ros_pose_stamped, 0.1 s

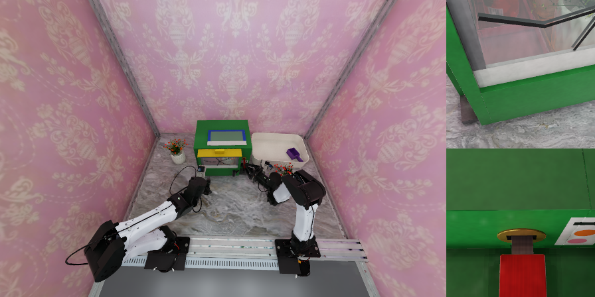R 385 -83 128, 70 72 1, 0 2 -100, 25. L 288 152 149, 85 -15 -51, -18 -98 -1, 50. Camera -100 40 889, 63 2 -78, 2 -100 0
right_pose: {position: {x: 0.3846, y: -0.0828, z: 0.1275}, orientation: {x: -0.649, y: 0.269, z: -0.264, w: 0.661}}
right_gripper: {position: 0.0249}
left_pose: {position: {x: 0.2881, y: 0.1523, z: 0.1492}, orientation: {x: 0.866, y: -0.079, z: 0.491, w: 0.040}}
left_gripper: {position: 0.0503}

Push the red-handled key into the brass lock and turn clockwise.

right_pose: {position: {x: 0.3906, y: -0.0833, z: 0.1273}, orientation: {x: -0.643, y: 0.287, z: -0.268, w: 0.658}}
right_gripper: {position: 0.0445}
left_pose: {position: {x: 0.2880, y: 0.1524, z: 0.1490}, orientation: {x: 0.866, y: -0.079, z: 0.492, w: 0.040}}
left_gripper: {position: 0.0497}
